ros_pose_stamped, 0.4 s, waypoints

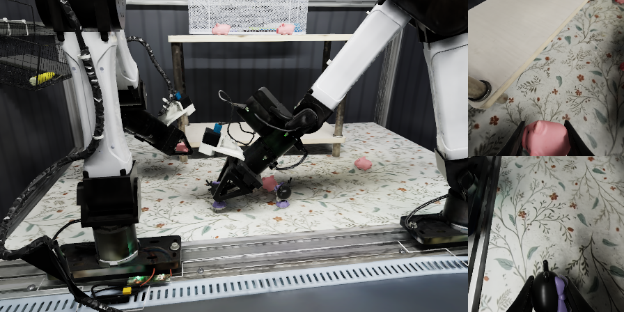R 152 128 46, 6 72 -69, 100 -9 -1, 33. L 338 203 77, 42 -64 -64, -84 -54 -2, 44. Camera -445 175 364, 92 -12 -37, -13 -99 0
right_pose: {position: {x: 0.1516, y: 0.1277, z: 0.0457}, orientation: {x: -0.678, y: -0.619, z: -0.289, w: 0.271}}
right_gripper: {position: 0.0329}
left_pose: {position: {x: 0.3380, y: 0.2030, z: 0.0770}, orientation: {x: 0.792, y: -0.438, z: 0.376, w: 0.197}}
left_gripper: {position: 0.0439}

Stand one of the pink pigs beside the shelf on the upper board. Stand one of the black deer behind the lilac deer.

right_pose: {position: {x: 0.2765, y: 0.0573, z: 0.0904}, orientation: {x: -0.823, y: -0.408, z: -0.353, w: 0.178}}
right_gripper: {position: 0.0276}
left_pose: {position: {x: 0.3407, y: 0.2064, z: 0.2455}, orientation: {x: 0.842, y: -0.354, z: 0.375, w: 0.160}}
left_gripper: {position: 0.0387}
